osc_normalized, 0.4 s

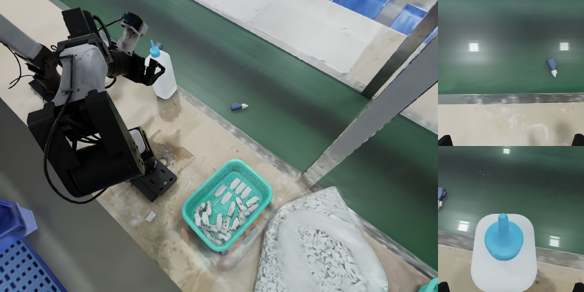R 200 -74 162, 76 11 -64, 16 -99 2, 95. L 277 271 310, 47 -1 -88, -1 -100 1, 95. Camera -54 -553 645, 34 29 -89, 65 -76 0

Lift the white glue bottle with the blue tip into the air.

[0.079, 0.014, -0.185, 0.012, -0.052, 0.005, -1.00, 0.000, 0.000, 0.000, 0.000, 0.000, 0.000, -1.00]
